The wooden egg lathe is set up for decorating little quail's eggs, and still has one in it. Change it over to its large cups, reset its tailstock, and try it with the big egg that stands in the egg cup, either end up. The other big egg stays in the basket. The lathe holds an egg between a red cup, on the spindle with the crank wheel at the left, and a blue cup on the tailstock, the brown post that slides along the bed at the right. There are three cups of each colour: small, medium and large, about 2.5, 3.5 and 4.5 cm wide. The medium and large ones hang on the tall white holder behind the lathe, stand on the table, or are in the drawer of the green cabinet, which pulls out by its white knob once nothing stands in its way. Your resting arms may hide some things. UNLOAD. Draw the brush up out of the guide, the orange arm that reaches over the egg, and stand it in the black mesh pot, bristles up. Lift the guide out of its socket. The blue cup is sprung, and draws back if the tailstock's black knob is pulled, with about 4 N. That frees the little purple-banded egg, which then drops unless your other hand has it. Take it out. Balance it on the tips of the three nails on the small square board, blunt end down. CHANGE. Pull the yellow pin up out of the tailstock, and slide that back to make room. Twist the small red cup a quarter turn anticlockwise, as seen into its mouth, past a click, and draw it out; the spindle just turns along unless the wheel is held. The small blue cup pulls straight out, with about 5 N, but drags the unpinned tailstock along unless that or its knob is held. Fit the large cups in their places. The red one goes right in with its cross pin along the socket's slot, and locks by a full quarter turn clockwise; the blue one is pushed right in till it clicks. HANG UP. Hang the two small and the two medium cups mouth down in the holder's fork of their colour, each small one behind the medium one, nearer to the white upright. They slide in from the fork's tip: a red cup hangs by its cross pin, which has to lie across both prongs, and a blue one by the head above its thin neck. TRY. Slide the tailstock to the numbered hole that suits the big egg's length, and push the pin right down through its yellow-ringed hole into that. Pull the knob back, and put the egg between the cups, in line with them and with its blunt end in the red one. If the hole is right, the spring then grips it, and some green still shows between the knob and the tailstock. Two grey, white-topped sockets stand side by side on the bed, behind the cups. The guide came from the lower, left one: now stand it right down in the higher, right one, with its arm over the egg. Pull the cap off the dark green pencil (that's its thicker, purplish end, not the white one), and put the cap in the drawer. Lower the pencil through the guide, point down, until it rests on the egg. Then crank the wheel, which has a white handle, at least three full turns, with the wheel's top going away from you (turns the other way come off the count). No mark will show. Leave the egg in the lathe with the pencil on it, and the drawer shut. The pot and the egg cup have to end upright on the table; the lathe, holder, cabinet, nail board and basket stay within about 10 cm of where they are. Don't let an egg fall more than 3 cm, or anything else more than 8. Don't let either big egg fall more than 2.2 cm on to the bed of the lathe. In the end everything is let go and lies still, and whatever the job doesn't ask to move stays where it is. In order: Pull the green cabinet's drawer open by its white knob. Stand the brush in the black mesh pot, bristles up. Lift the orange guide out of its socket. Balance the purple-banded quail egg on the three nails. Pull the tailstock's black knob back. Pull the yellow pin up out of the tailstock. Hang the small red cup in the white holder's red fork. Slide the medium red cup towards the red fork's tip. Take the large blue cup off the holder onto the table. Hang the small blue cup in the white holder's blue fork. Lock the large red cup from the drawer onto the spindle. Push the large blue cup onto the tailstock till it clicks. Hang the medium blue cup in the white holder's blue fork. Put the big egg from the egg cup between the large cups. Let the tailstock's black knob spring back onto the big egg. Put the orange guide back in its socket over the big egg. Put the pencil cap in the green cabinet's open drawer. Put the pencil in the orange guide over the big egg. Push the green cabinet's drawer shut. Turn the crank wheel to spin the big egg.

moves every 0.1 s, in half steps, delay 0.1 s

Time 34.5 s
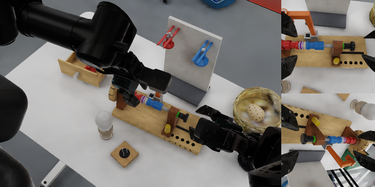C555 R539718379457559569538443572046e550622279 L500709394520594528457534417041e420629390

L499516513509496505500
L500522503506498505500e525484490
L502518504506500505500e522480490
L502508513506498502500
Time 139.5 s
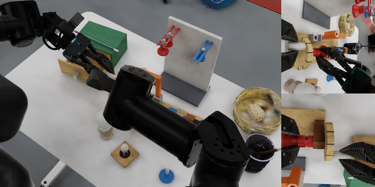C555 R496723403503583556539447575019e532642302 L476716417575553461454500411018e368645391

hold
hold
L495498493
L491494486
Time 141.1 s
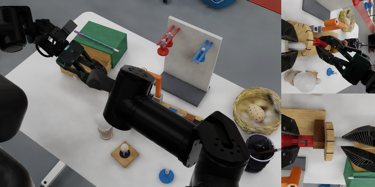C555 R496723403503583556539447575019e532642302 L472716409575553462454501411019e360643389

L495506493
L495506493
L495506493
L495506493
L495506493
L495506493
L495506493
R500500500501500501516 L495506493
R500500500501500501516 L495506493
R500500500501500501514 L497506495
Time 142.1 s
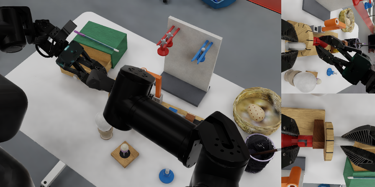C555 R496723403503582557539447575027e532642302 L472717408575553461454500411018e360643389

R500502497500500500507
R505504497
R510504498
R507502498
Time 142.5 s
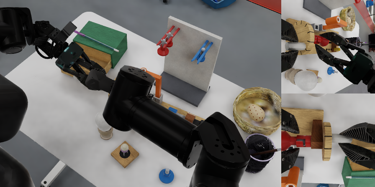C555 R495723403502582557539447575033e533642302 L472717408575554461454500411018e360643389

R506502500
R506500500
R504498498
R502486491
R498474485
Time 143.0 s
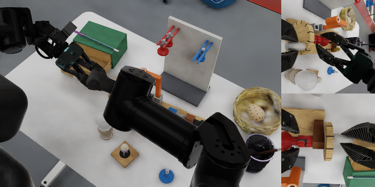C555 R496722402503582557539447575033e534641301 L472717408575554461454500411018e360644389

R497452476501502501500
R498438466503502503500
R497454479
R503470473510508506500 L499498501500500500518
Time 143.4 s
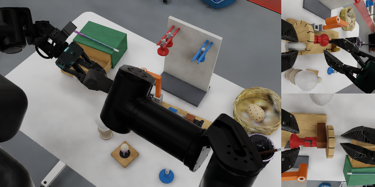C555 R496713396503581559542446573034e537642295 L472717408575554461454500411019e360643389

R507474458516514512500 L499498501500500500518
R506490442519520517500 L495496503500500500516
R509500441522522520500 L489492504500502500507
R507512437523524523500 L478484510
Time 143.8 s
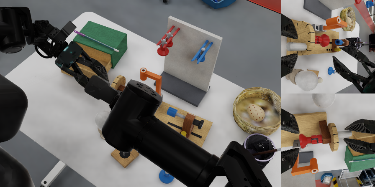C555 R497711388503572569555441559034e539649282 L470717409574554461453500412035e359643389

R512512438523524523500 L471476517
R510512437521524521500 L473478516
R514512435521524521500 L481482510
R513510437521524521500 L493488502
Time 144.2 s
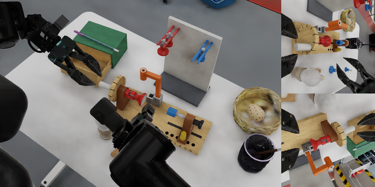C555 R500711376507558581574442535034e538659257 L465713412574554461454500411035e357641388

R517514435522524520500 L500492500
R513516440522524520500 L503496497
R516524437520524520500 L503496497
R515528441521524519500 L503496497
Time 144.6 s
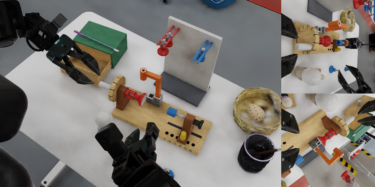C555 R503712366513545588585449514034e535659240 L465713412575554461454500411035e356641388

R518534441521524519500 L503496497
R513540440520524520500
R515542441520524520500
R511542443521524519500
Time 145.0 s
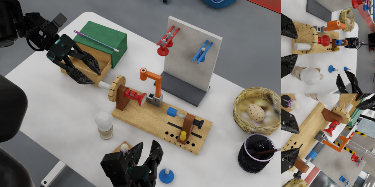C555 R506717355524531592591461490034e530660229 L465712412575554460453500412035e356641388

R512542444521524519500e457526467
R508540446521524521500
R512538447522524520500
R511536448522524520500
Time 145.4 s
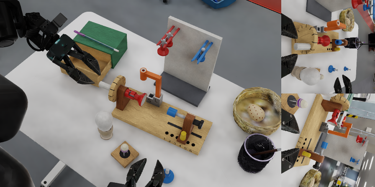C555 R509724343538518591592480466034e521665224 L465712412575554460453500412035e356641388

R511538448522524520500
R504526469512514511500
R506526476510512509500
R511518478516516512500
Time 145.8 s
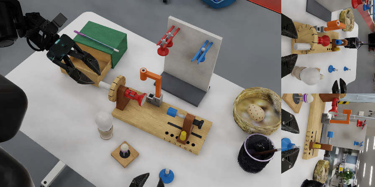C555 R511729336547511588588493454034e513670223 L465712412575554460453500412035e356641388

R506524478510514509500
R507520495506508505500
R512518505504504504500
R513518509504504504500
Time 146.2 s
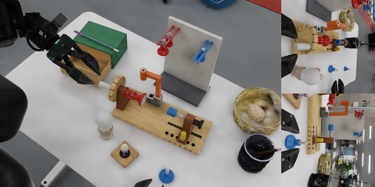C555 R513733334551510586586498449034e509674224 L465712412575554460453500412035e356641388

R512514511504504501500
R506508508
R506504511
R505504515
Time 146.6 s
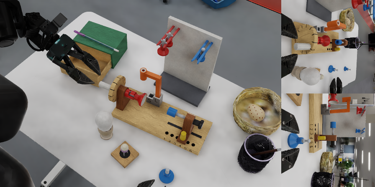C555 R514735335552509585585499448034e507676226 L465712412575554460453500412035e356641388

R507506517
R505504512
R506500508
R503498505
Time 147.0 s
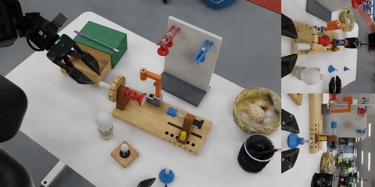C555 R515737337552509585585499448034e507677228 L465712412575554460453500412035e356641388

R502498504
R502498504
R500498506
R502498504
hold
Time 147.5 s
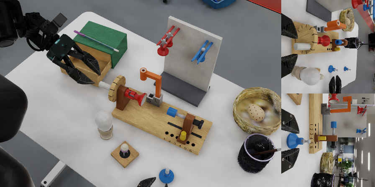C555 R515736337552509585585500448034e507677228 L465712412575554460453500412035e356641388

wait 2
R502504504
R505508507500500503500
R510512516
R513514522
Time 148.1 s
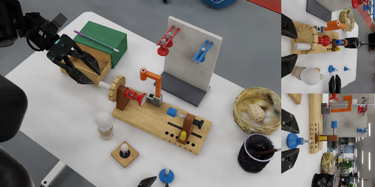C555 R516738339552509585585501448034e506678230 L465712412575554460453500412035e356641388

R514510526
R517508526
R514504523
R511504518
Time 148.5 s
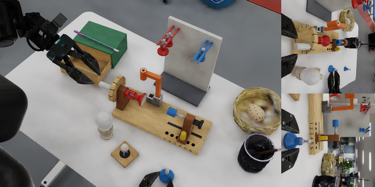C555 R519739344552509585585501448034e506680233 L465712412575554460453500412035e356641388

R506502511
R503502505
R500500503499498501466
R499500501499498501466
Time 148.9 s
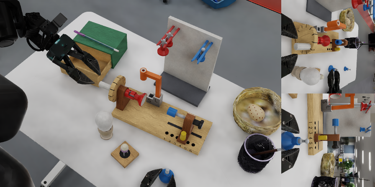C555 R520740345552510585585501448026e506680234 L465712412575554460453500412035e356641388

R501500499500500500475
R500502497499500499482
R499502499500500500482
R499500499500500500482
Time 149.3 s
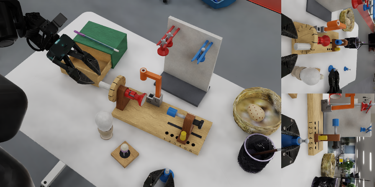C555 R520740345552510585585501448018e506680234 L465712412575554460453500412035e356641388

hold
hold
R500496500
R500490500
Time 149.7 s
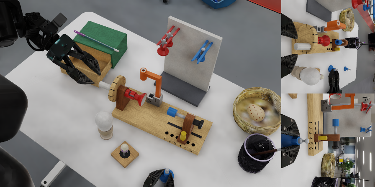C555 R520739346552510585585501448018e507679233 L465712412575554460453500412035e356641388

R501476499
R500466497
R500466497
R501472499
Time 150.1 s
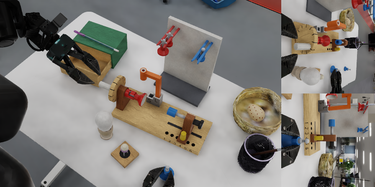C555 R520734346552510585585501448019e509677231 L465712412575554460453500412035e356641388

R501484499
R503494500
hold
hold
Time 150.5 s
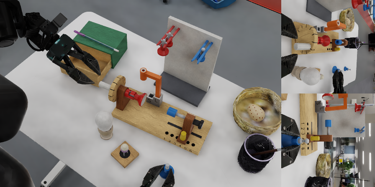C555 R520732346552510585585502448019e511676230 L465712412575554460453500412035e356641388

R500498503500502506490
R501496508502504510490
R496490520503506521490
R493488529505510531490
R488480538508512536490
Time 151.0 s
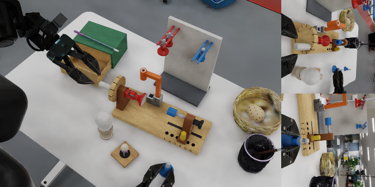C555 R520732348554516583582514444019e510677231 L465712412575554460453500412035e356641388

R490480539508512536490
R490476542508512536490
R491478540507512538490
R491476540508512539490
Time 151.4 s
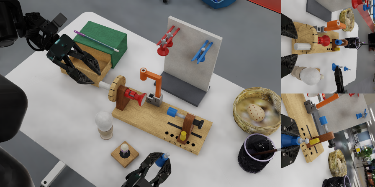C555 R518729355555528578570536438019e509678233 L465712412575554460453500412035e356641388

R491476540509512538490
R491476540508512536490
R491478540507512538490
R494476540507514538490e477516520
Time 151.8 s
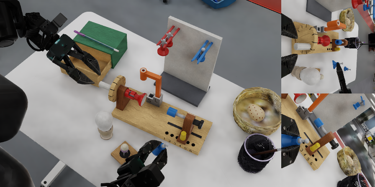C555 R516726362553540575551555434019e507681237 L465712412575554460453500412035e356641388

R494476540508514536490e473518522
R494478537508514539490
R492480536507514538490
R494474540508514536490
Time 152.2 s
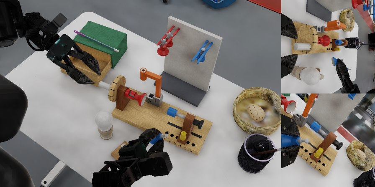C555 R514723369548551572528569433019e503683241 L465712412575554460453500412035e356641388

R493476542509514538490
R496476541507514538490
R495476539507512538490
R496474541509512538490
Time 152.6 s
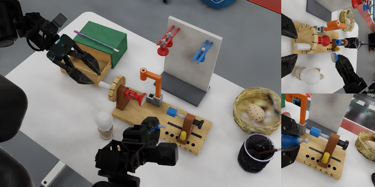C555 R512720377539560570502575434019e499686248 L465712412575554460453500412035e356641388

R495478539507514538490e473512537
R497478540506514535490
R497478540506514535490
R502494540505510528490
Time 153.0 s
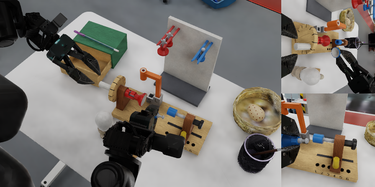C555 R511717384529566569476575438019e496688255 L465712412575554460453500412035e356641388

R507504541505508518490
R507506525503504508490e516496525
R504508520e524494518
R507512519
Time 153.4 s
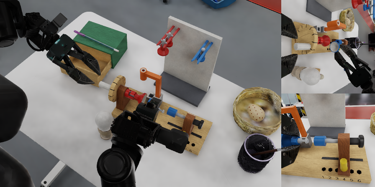C555 R511718389525567570468574441019e495688261 L465712412575554460453500412035e356641388

R507514517
R504510514
R504508514
R504504511e521494513
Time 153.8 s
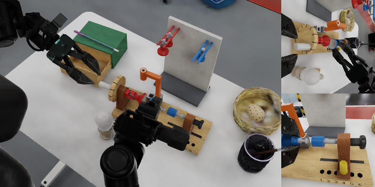C555 R512721392525567570469574440019e497687263 L465712412575554460453500412035e356641388

R504504511e525492514
R505504512
R504508511
R502504507
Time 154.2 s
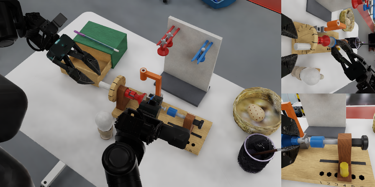C555 R513723394525567570469574440019e500687265 L465712412575554460453500412035e356641388

R499500504
R499498504
R499498504
hold
hold
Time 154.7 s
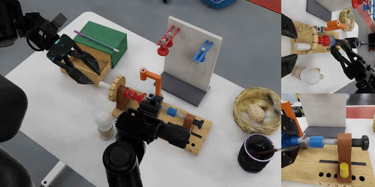C555 R513723394525567570468574441019e500687265 L465712412575554460453500412035e356641388

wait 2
R503502497500502500490
R504502496499504499490
R505504494
R504508493497502497490
R505506494e513496503
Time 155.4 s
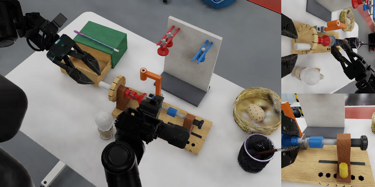C555 R514723394527567569468574441019e500686266 L465712412575554460453500412035e356641388

R501504496e513496503
hold
hold
R504500498
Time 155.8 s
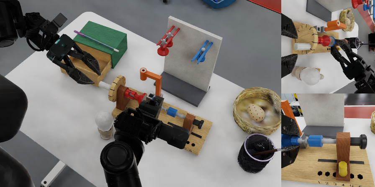C555 R514723393528567569468574440019e501686266 L465712412575554460453500412035e356641388

R504502498
hold
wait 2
R504500498
R505500497
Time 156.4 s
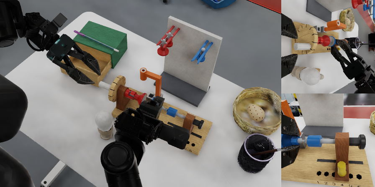C555 R514723393528567569468574440019e501686266 L465712412575554460453500412035e356641388

R510500495
R510500495
R512502492
R516500490
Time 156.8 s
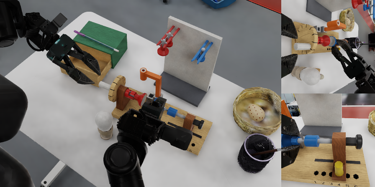C555 R516723392527567569469574440019e503686265 L465712412575554460453500412035e356641388

R521500489e521492492
R525502493e524492494
R529508504
R526508504
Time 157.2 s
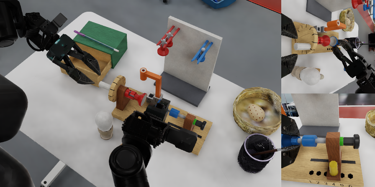C555 R519724392527567569469574440019e505685264 L465712412575554460453500412035e356641388

R529500494
R500500500500500500490
R500500500
hold
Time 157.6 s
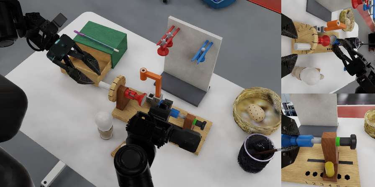C555 R520725392526568569469573440019e506684264 L465712412575554460453500412035e356641388

R506500500
R507500498
R507500498
R503500500
R500500500
R493500505
R488500508
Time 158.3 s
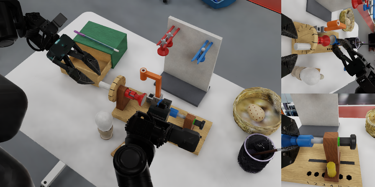C555 R519725392527567569469574440019e506684264 L465712412575554460453500412035e356641388

R488500508
R486500507
R482500508
R479500511
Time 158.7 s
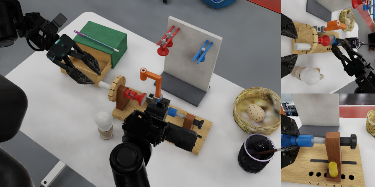C555 R518725393527567569468574440019e505685265 L465712412575554460453500412035e356641388

R481500510
R482500508e505496512
R485500508e508496509
R492498503
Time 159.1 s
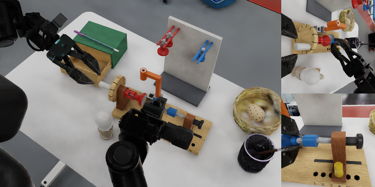C555 R516725394527567569468574440019e505685267 L465712412575554460453500412035e356641388

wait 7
R499498499
R497496495
R498494490
R496494489
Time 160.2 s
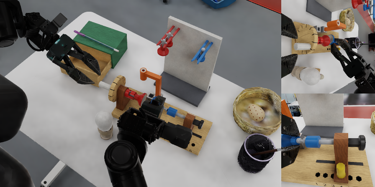C555 R515723394527567569468574440019e505684267 L465712412575554460453500412035e356641388

R498498493
hold
R500504497
R500504497
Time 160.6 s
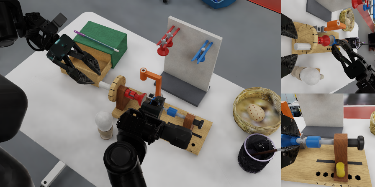C555 R515723393527567569468574440019e505684266 L465712412575554460453500412035e356641388

R500504497
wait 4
R504500498
R505500497
R510500495
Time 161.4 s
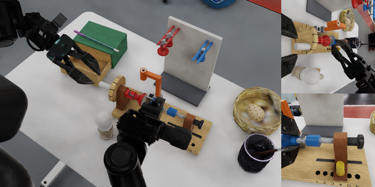C555 R515723393526567569469574440019e506684265 L465712412575554460453500412035e356641388

R514500493
R519500490
R522500490
R523500489
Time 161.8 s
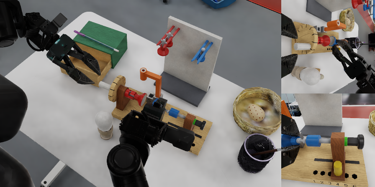C555 R517723391526568569469574440019e507684264 L465712412575554460453500412035e356641388

R525500490
R525500490
R526500488
R526498488
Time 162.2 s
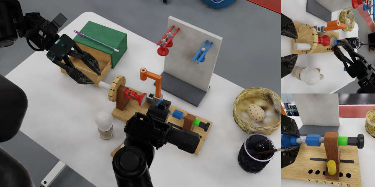C555 R520723390526568569469574440019e509683262 L465712412575554460453500412035e356641388

R526500488
R528500490
R528500490
R524498491
